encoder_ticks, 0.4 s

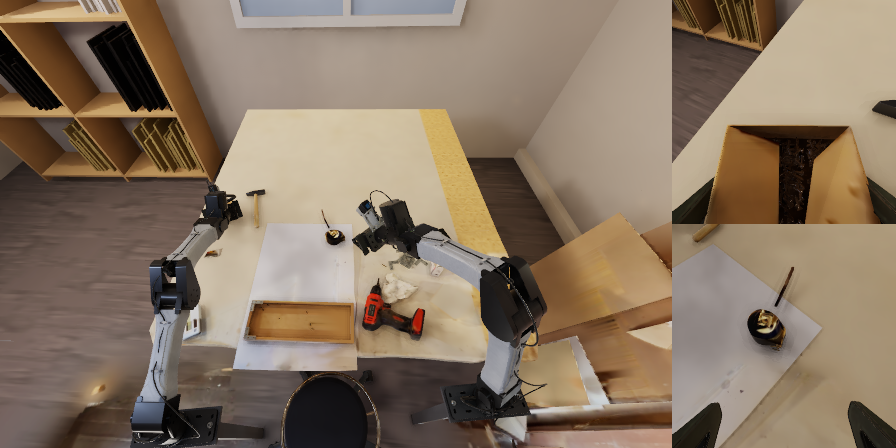R joints 26 112 84 -15 -8 -7, 472 -140 137, 59 45 -67, 61 -80 0, 92. L joints -5 159 138 -14 -19 -13, 709 396 42, 80 26 -54, 31 -95 -1, 88. Camera -53 -19 860, 62 -3 -78, -7 -100 -2
2345,3319,3001,1878,1954,1963,92,1992,3860,3615,1892,1829,1906,88

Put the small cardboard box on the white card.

2345,3319,3001,1878,1954,1963,92,1945,3705,3437,1964,1835,1910,87
